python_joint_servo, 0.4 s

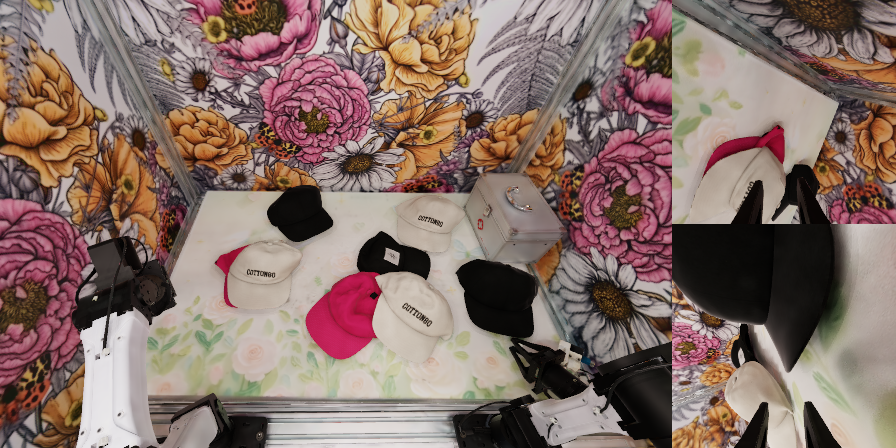R joints -77 90 23 -42 -62 -15, 173 -389 49, 83 34 -44, -44 -8 -89, 26. L joints 28 61 55 -44 0 -90, 262 441 210, 57 29 -77, 68 35 64, 26. Camera -61 58 795, 64 -1 -76, -1 -100 0
right.servo_j([-1.343, 1.566, 0.399, -0.725, -1.088, -0.259])
right.gripper.move(0.026)
left.servo_j([0.495, 1.061, 0.959, -0.776, 0.008, -1.565])
left.gripper.move(0.026)

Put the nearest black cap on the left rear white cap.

right.servo_j([-1.350, 1.566, 0.407, -0.665, -1.102, -0.255])
